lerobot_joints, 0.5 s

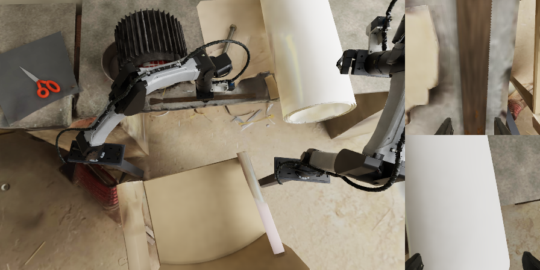R joints -13 76 98 -84 -7 -12, 272 -443 307, 49 1 -87, 1 -100 0, 93. L joints -56 140 121 -69 1 25, 266 -4 21, 1 -5 -100, -99 -15 0, 39. Camera -159 -24 947, 27 2 -96, 8 -100 0
{"right_j1.pos": -13.2, "right_j2.pos": 75.9, "right_j3.pos": 98.0, "right_j4.pos": -83.5, "right_j5.pos": -7.0, "right_j6.pos": -12.4, "right_grip.pos": 100, "left_j1.pos": -56.2, "left_j2.pos": 139.9, "left_j3.pos": 121.5, "left_j4.pos": -69.1, "left_j5.pos": 1.4, "left_j6.pos": 25.3, "left_grip.pos": 42}

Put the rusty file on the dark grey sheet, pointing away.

{"right_j1.pos": -13.2, "right_j2.pos": 75.9, "right_j3.pos": 98.0, "right_j4.pos": -83.5, "right_j5.pos": -7.0, "right_j6.pos": -12.4, "right_grip.pos": 100, "left_j1.pos": -56.4, "left_j2.pos": 138.7, "left_j3.pos": 118.2, "left_j4.pos": -65.9, "left_j5.pos": 1.0, "left_j6.pos": 25.2, "left_grip.pos": 42}
